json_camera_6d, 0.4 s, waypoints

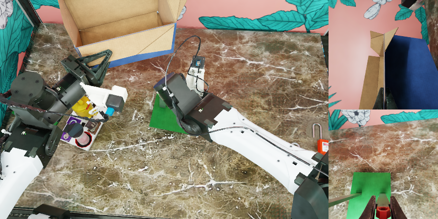R 78 -53 785, 12 -38 92, 98 19 -5, 20. L -128 -120 628, 64 -70 30, 5 42 91, 3. Camera 873, -2 -42 -91
{"right": {"position": [0.078, -0.053, 0.785], "rotation": [0.154, -0.905, -0.396, 0.980, 0.191, -0.055], "gripper": 0.020}, "left": {"position": [-0.128, -0.120, 0.628], "rotation": [0.763, 0.570, -0.304, 0.045, 0.423, 0.905], "gripper": 0.003}}

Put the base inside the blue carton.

{"right": {"position": [0.087, -0.040, 0.800], "rotation": [0.129, -0.916, -0.379, 0.975, 0.187, -0.119], "gripper": 0.044}, "left": {"position": [-0.128, -0.121, 0.626], "rotation": [0.767, 0.569, -0.295, 0.042, 0.415, 0.909], "gripper": 0.000}}
